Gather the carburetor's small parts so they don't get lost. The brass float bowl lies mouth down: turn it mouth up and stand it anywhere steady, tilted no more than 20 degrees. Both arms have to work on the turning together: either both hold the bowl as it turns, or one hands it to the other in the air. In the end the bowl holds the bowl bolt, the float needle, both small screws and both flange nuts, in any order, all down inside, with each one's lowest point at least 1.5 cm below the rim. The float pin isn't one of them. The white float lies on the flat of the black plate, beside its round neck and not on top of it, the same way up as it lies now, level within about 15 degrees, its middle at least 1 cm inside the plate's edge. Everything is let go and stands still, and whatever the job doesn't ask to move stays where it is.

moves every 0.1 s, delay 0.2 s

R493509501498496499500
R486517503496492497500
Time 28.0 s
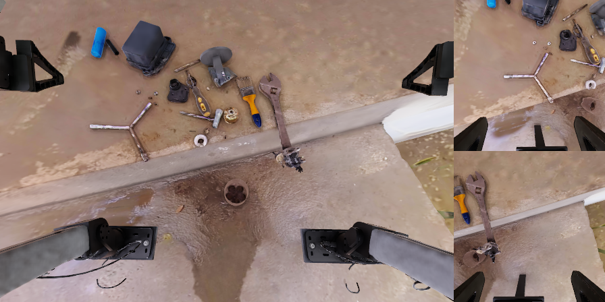C568 R587564309500589546600501498092 L415562313502588547600500497092

R474524510495486497500
R467524516496482497500
R456527520497477496495
R447530521497473496495
R436532521498468498494
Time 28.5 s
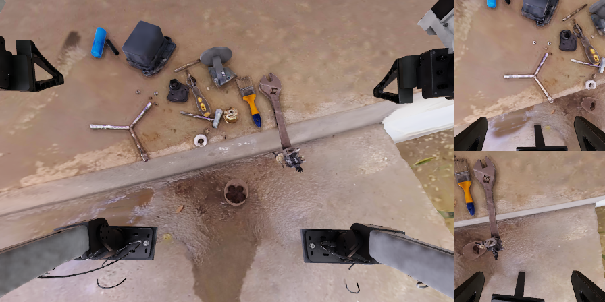C568 R576573313494592539599500516090 L415562313502588547600500497092

R430533521498466500500
R427523526502465500495
R425512531505464500500
R426514529505464500495
R426515530506463500500
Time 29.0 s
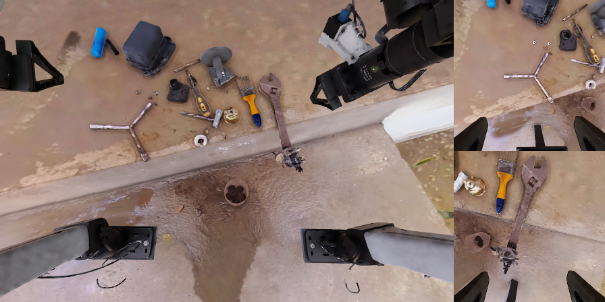C568 R551585321482593533585498552082 L415562313502588547600500497092

R427519527505463500495
R426521527504462500500
R426523526504462500495
R426523525504462501500
R432525522505465502500
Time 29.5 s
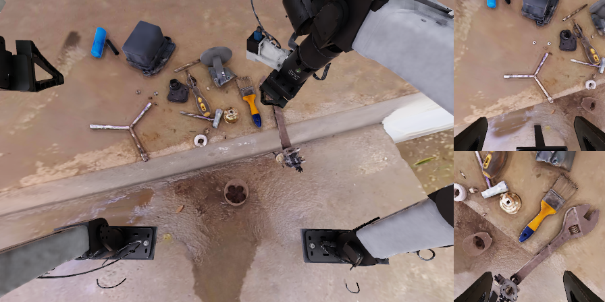C568 R521599333472594520550496586074 L415562313502588547600500497092

R438527521505468503500
R458538508501475502500
R474549498498482501500
R487539493498488501500
R492531491497492501500
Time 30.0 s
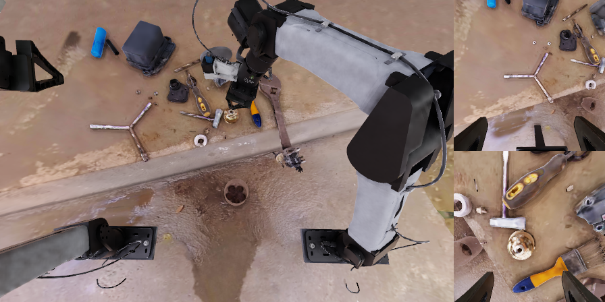C568 R502616340468594511519495598072 L415562313502588547600500497092

R494507500501496502500
R495488509505499503500
R495486509504499503500
R495487508504499503500
R494487508504499503500
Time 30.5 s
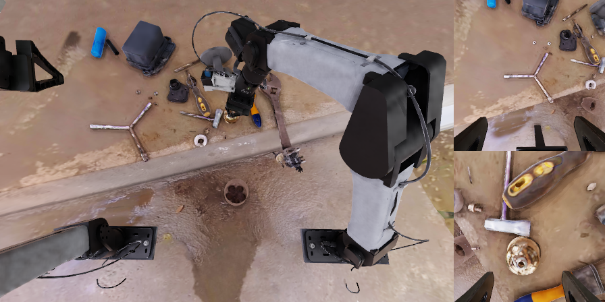C568 R503622339469595508516497599072 L415562313502588547600500497092

R494487508504499503500
R494487508504499503500
R494487508504499503500
R494487508504499503500
R495489506504499503500
R496492504503499502500
R497494502
R498494501
R498495501
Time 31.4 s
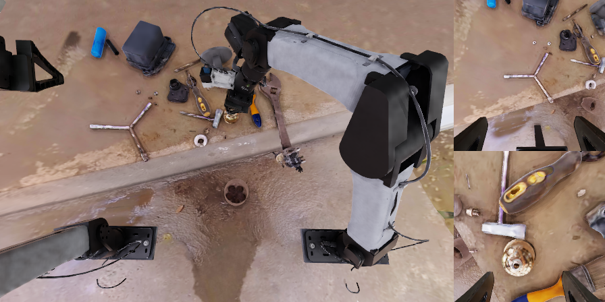C568 R502620340467594511516494599072 L415562313502588547600500497092

R499495501
R499495502
R499495501
R498495501
R498495501
R499495501
R499495501
R502490504502500502500
R505486508503501502500
R494505498500498500500
R484525489496495498500
R487537487493495496500
R491546487491496495500
R499541491492498495500
R505532496494499497500
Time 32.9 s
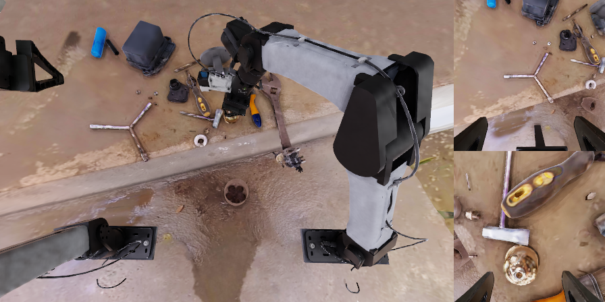C568 R499627338470595506514498599072 L415562312502588547600500497092

R504520498496499498500
R502515498497499499500
R501512497497499499491
R501510498498499499491
R501510498498499499482
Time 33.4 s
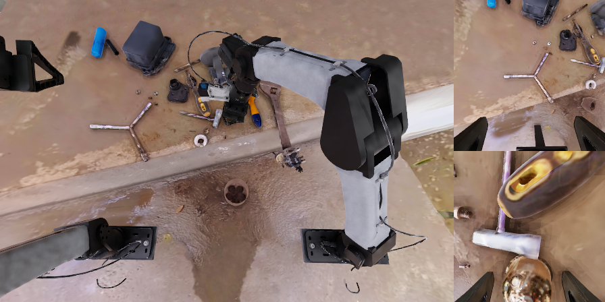C568 R500633338472596502513502599068 L415562312502588547600500497092

R501510498498499499482
R501510498498499499482
R501510498498499499482
R501510498498499499482
R501510498498499499491
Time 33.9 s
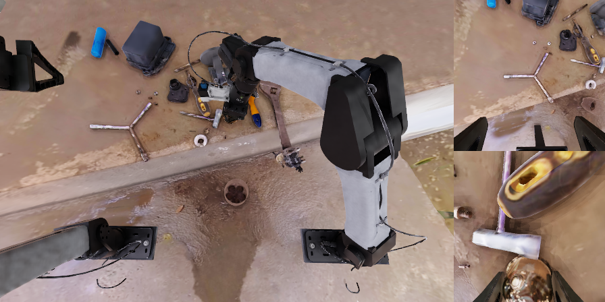C568 R500633338472596502513502599050 L415562312502588547600500497092

R501509498498500499491
R501509498498500499491
R501509498
R499483503502501502490 L504502498502497495500
R496457508505502504490 L508503495504495490500
R495440505505503505490 L515502498509492484500
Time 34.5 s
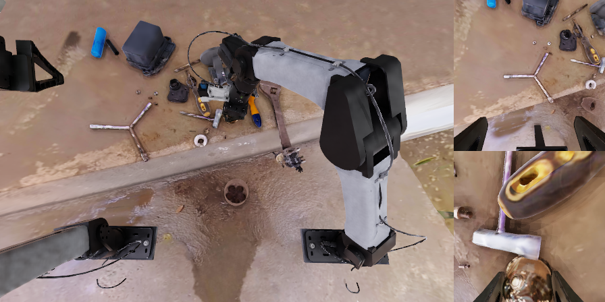C568 R500633338472596502513501599050 L415563312502588547600500497092

R493428504505504508490 L520496500513490479500
R497432496504512514490 L527496503514489471500
R498432490504520521490 L532498504513488464500
R496433486503525530490 L537500505511489458500
R493438484501526535490 L541500505509491454500
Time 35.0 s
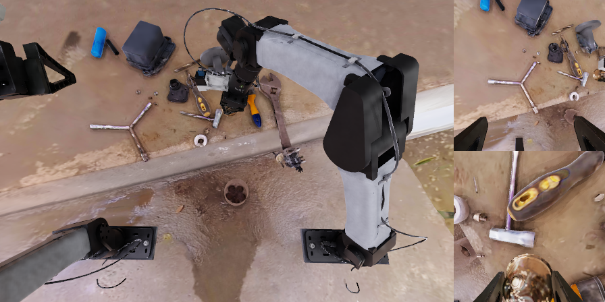C568 R498620338467594505517500599050 L420566314513580558598480506092

R490448481497524539490 L547499503506496451500
R489456477494521540490 L551499501503500449500
R488459475490517542490 L551498500498504448500
R489459474487513543490 L550497498495507448500
R489458474485507544490 L550505501487511448500
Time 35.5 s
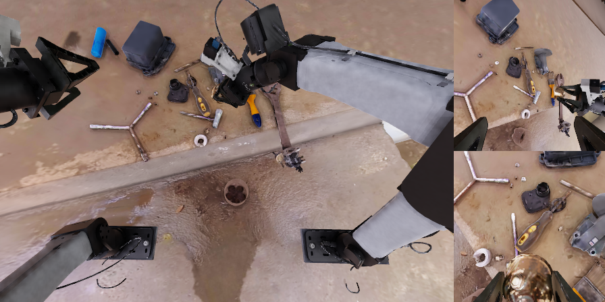C568 R491601337429563531544505590050 L435569319546553572569429508092

R489458473483502544490 L549513502480514449500
R485466472479495541490 L548514500475519452500
R482475470476489538490 L548512496473522455500
R477465472479482536490 L546505493473525461500
R474463474481476532490 L543505490470527466500
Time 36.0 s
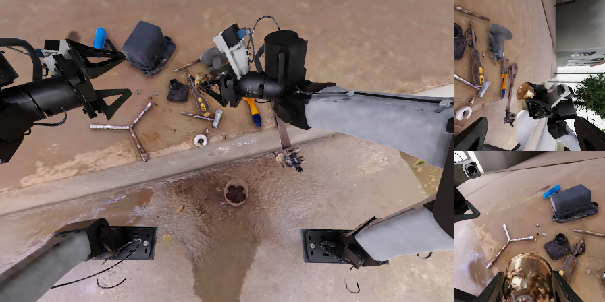C568 R483583333405512530532532589050 L451574326578523558521403510092

R478469475482475523490 L536495494474526474500
R480470477484475517490 L530484497479525481500
R487473481487480512490 L522484496483520487500
R490478484490484508490 L517484497488516491500
R497490491491492504490 L508488495493509495500
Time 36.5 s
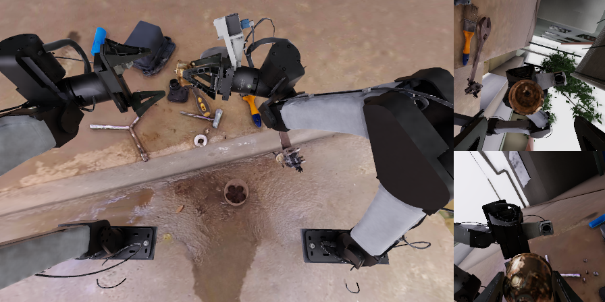C568 R475573328402480505495547588050 L465574327595505531495405531092

R502497497492498501490 L501492495496504498500
R503496498495500501490 L499491497
R502495498497500501490 L500490497
R502495498497500501490 L501489497503502499500
R502495498 L501489497503502499500
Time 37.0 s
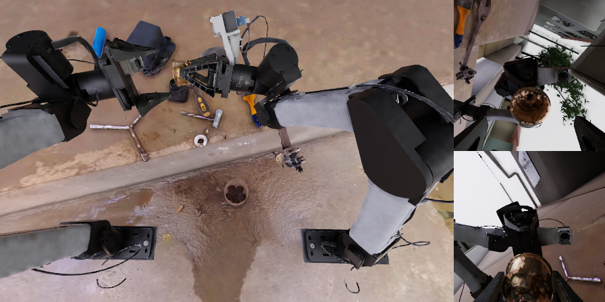C568 R475573327402478500488552585050 L466574326597504525493408539092

R502495498 L500490497503502499500
R502495497 L500492497
R502495497 L500493497
R502495498 L501493496
R502496498 L501494496
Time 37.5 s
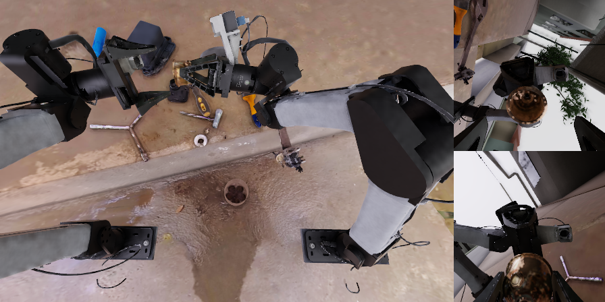C568 R475573327402478500488553584050 L466573326597503526493408538092

R502496498 L501494496
R502496498 L500494497
R502496498 L500494497
R502496498 L501494496
R502496498 L501494496
R502497498 L500494496
R501496498 L500494497
R501495498 L501494496
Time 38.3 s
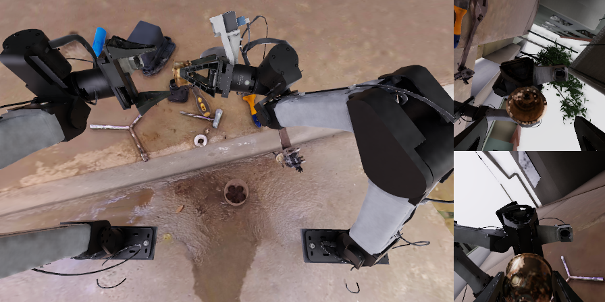C568 R475573327402478500488554583050 L466573326597503526493408538092

R502495499 L501494496
R502495499 L506495498502500500500
R502495499 L512497501502498501500
R501495499 L518498501502497501500
R501495499 L522498502502497501500
R502495499 L521497502502497501500
R502495499 L518497502502496501500
R501495499 L509496502502497501500
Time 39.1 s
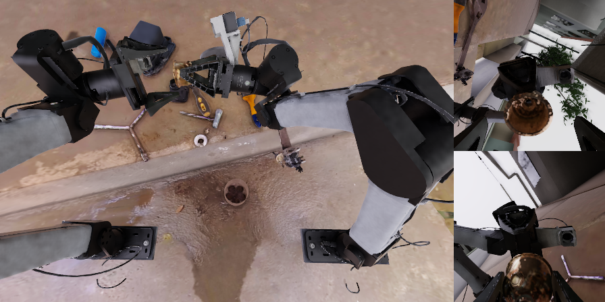C568 R475573327402478500488555583050 L472574326597504525494408538092

R501494499 L501496501502498500500
R501494499 L499495501503499500493
R502494499 L499495500503499500493
R502494499 L499494499503499500486
R501494499 L499495499503499500486
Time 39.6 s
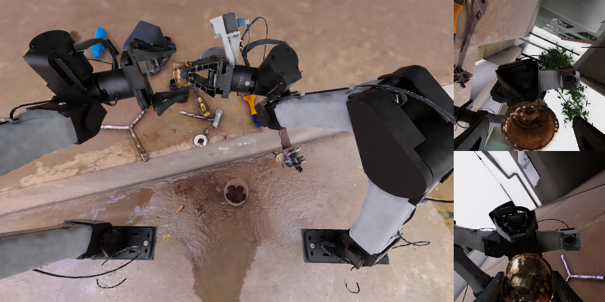C568 R475573327402478500488555583050 L476574326596505527494408539088

R501493499 L499495499503499500486
R501493499 L499495499503500500486
R501493499 L499494499503500500486
R501493499 L500494499503500500486
R501493499 L500494499503500500486
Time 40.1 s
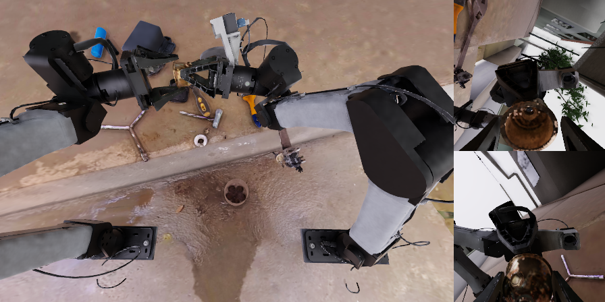C568 R475573327402478500488555583050 L475574327596505527494408539059

R501495498 L500494499503499500486
R501496498 L499494499503499500486
R501496498 L499494499503499500493
R501496498 L499494499503500500493
R501496498 L499494499503500500493
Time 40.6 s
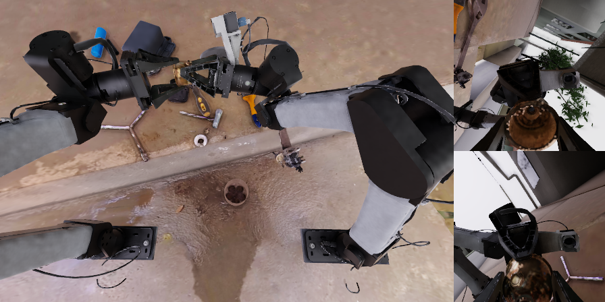C568 R475573327403477501488555583050 L475574327596505527494408539052

R501496498 L499494499503500500490
R501496498 L500494499503500500490
R500496499 L500494499503499500490
R500496499 L500494499503499500490
R500496499 L499494499503499500490
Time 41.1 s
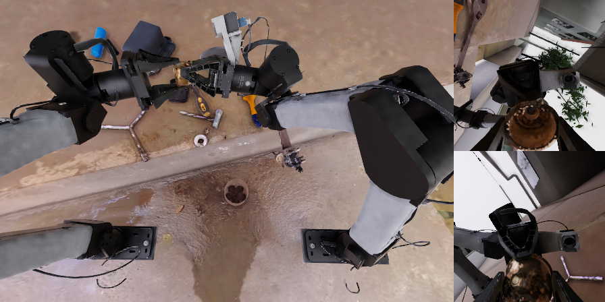C568 R475572327403478502489555583050 L476574326596505527494408539052

R500496499 L499494500503499500490
R500497499 L499495500503500500490
R500497499 L499495499503500500490
R500497499 L500495499503500500490
R500497499 L500495499503499500490
R500497499 L500495500503499500490
R500497499 L499495499503500500490
R500497499 L499495500503500500490
R500497499 L499495499
R500498499 L500495499503500500490
R500498499 L500495500503499500490
R500498499 L500495500503499500490
R500498499501500500537 L499495500503499500490
R500498499501500500537 L499495500
R500500500500500500521 L499495499
R498510503 L500495499
R497514505497500498500 L500495499
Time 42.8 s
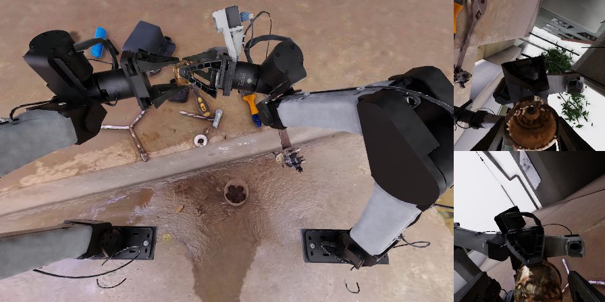C568 R476568325403476500487552585086 L476574326596505527494408539052

R497514505497501498500 L499495499
R507513505497505497500 L490500493504500501490
R516512504496510496500 L481505488505500501490
R530510502496517494500 L471515495508493508490
R541508504497523493500 L468522502512487514490
R555507506497530489500 L477511511523486524490
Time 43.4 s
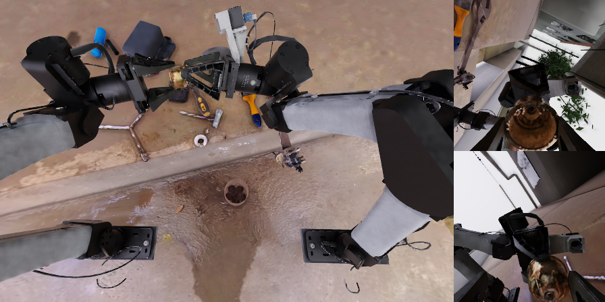C568 R479568322402480505492557582086 L470578326595508531494409541052

R564508507497535486500 L487498519531487532490
R572507506498539482500 L489504526531492540490
R576506507500540479500 L487511533529496545490
R579501508500539476500 L485517530525502548490
R580497510500537474500 L484519528522506549490
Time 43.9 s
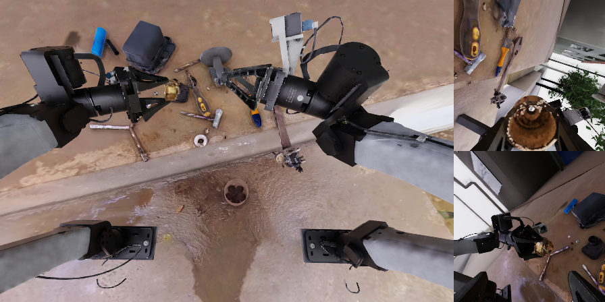C568 R502567318408500538530564571086 L464589328583534544519408534052

R581498510497534471500 L484515526520512549490
R580491511497532470500 L484511526518516548490
R581490510494528467500 L484510525515520546490
R582494509490525466500 L485511524513522545490
R584495509486520465505 L485511523510526543490
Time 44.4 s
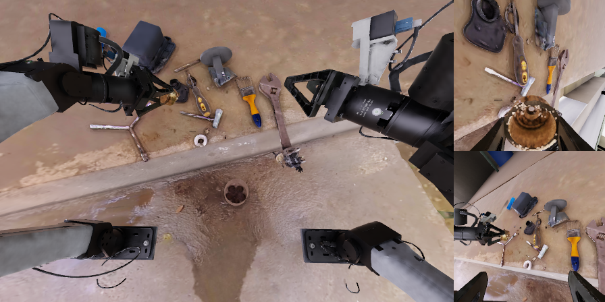C568 R537566312442540571579551535086 L459602333555574539575436517052

R584496507483516465505 L486511522507528541490
R580496507481511467500 L486513522504529538490
R575500506478507469500 L487515521502530536490
R564501507480503475500 L488518519501529532490
R556503508481501479500 L489520518501527528490
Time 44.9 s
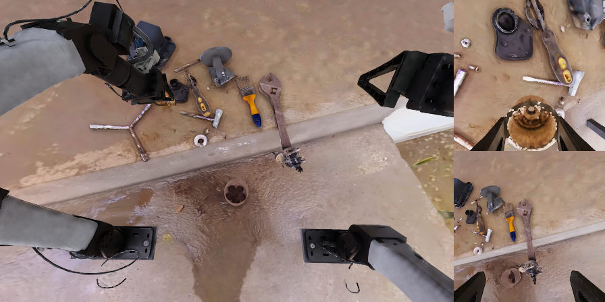C568 R569563308483575564598521502090 L454611337523595522597480486052

R543503507485499484500 L490526506498520520490
R535505508488498487500 L490532496496513513490
R522508508491497492500 L494513500500506506490
R513510508493497495500 L498497505503501501490
R508511509494498497500 L500490509504500499490
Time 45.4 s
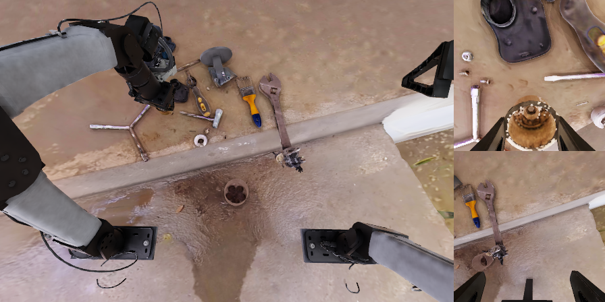C568 R584561307498586551600504497090 L451621337505599514593500464052

R508511509494499498500 L501491508504500499490
R507510509494499498500 L502491508504500499490
R507510509494499498500 L502491508504500499490
R507510509494499499500 L501491508504500499490
R507510509494499499500 L502491508504500499490
R507510509495499499500 L502491508504500499490
R507510509495500498500 L502491508504500499490
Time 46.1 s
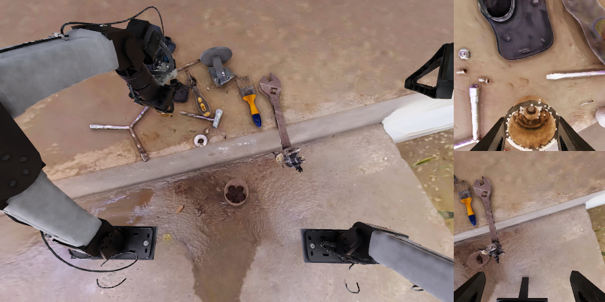C568 R584561306499587550600502498090 L451621337505599514593500463052

R507510509495500498500 L502491508504500499490
R507510509495500499500 L502491508504500499490
R506510509495500499500 L502491507503500499490
R506510509495500499500 L501491506503500499490
R507510509495500499500 L501492506
R506510509495500499500 L501493504
R506509509495500499500 L501493505
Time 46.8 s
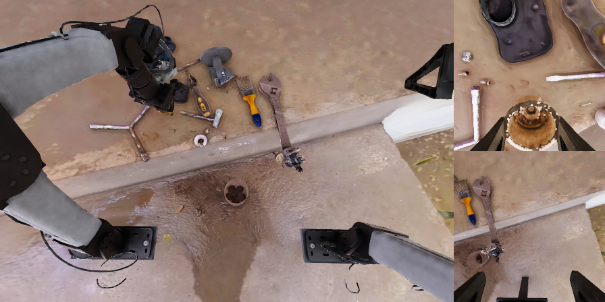C568 R584561306499587550600502498090 L451621338506599515593501463052

R507510509495500499500 L501493504
R506510510495500499500 L501493504
R506510509495500499500 L501493505
R506510509495500499500 L501493504
R506510509495500499500 L501493504
R506510509495500499500 L501494504
R506510509495500499500 L501493505
R506508508495499499500 L501494504
R504504506497499499500 L501493505
R503501502 L501494504
R502499500 L501493504
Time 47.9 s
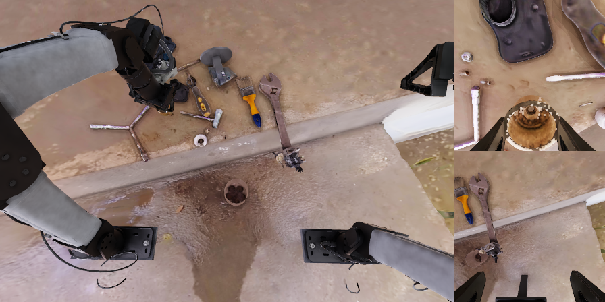C568 R585564308499589546600502498090 L451621338506599515593501463052

R502499500 L501493504
R502499500 L501494504
R502499500 L501494504
L501494504
L501493504
L501494504
L501494504
L501494504
L501494504
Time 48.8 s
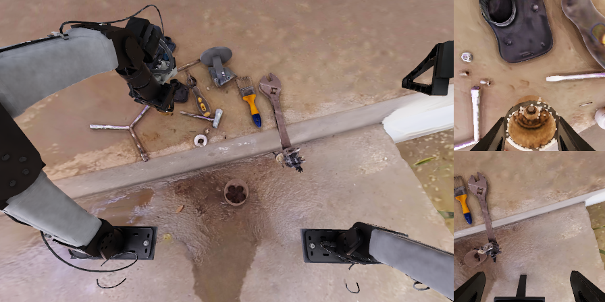C568 R586564309499589546600501499090 L451621338506599516593501463052

L501494504
L501495503
L500496502
L500497501
L500497501
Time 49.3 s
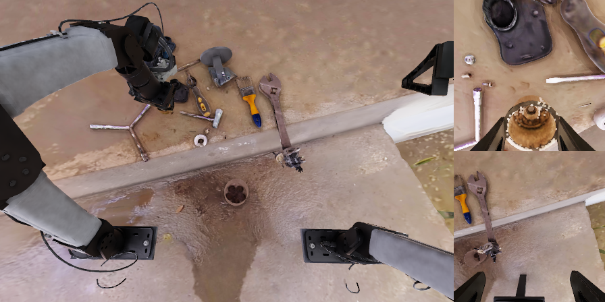C568 R586564309499589546600501499090 L451620339506598517593501463052

L500497501
L500498501
L500498500
L499506498498500500490
L498514496496500501490
L499519497496500501490
L499523498495500502490
L498528494493500502490
L497532492491500503490
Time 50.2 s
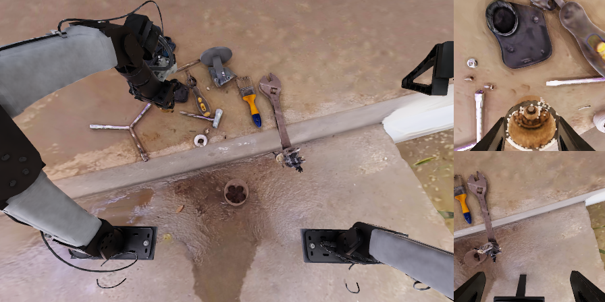C568 R586564309499589546600501499090 L451619340506598519593501463052

L497533490490500503490
L497534488489500503490
L497528489491500502490
L497523490492500502490
L498511492496500501522
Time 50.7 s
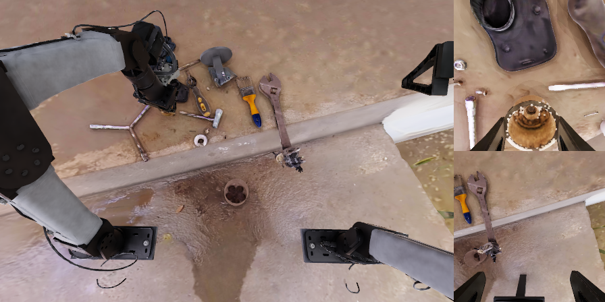C568 R586564309499589546600501499090 L451625340505599513593500463052

L498503494498500501522
L498503493498500501515
L498504493
L500486498501500500500
L501468503504500499500
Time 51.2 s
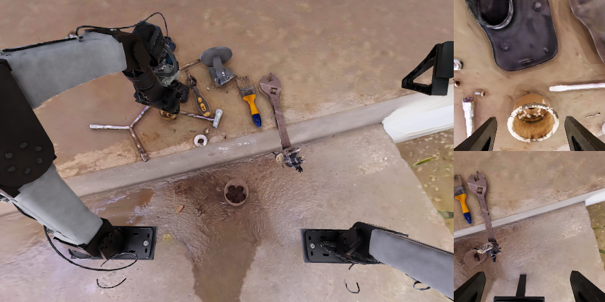C568 R586564309499589546600501499090 L451626340505599513593500463073

L495457509506502499495
L490454514507504500495
L480482526504510500486
L473509538502515501486
L469525544502519502486
